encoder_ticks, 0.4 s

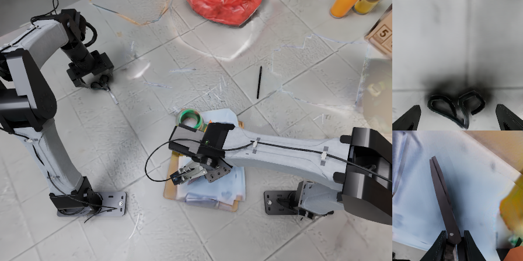R joints 68 97 63 -56 0 -49, 106 -44 49, -1 -1 -100, 89 46 -1, 24. L joints 4 127 100 -62 0 -28, 426 344 24, 1 0 -100, 54 -84 1, 92. Camera -3 -5 705, 32 0 -95, -1 -100 0
2825,3152,2763,1407,2049,1493,24,2098,3496,3180,1345,2050,1725,92

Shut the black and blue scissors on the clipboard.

2836,3178,2763,1436,2051,1528,13,2103,3506,3168,1359,2049,1733,92
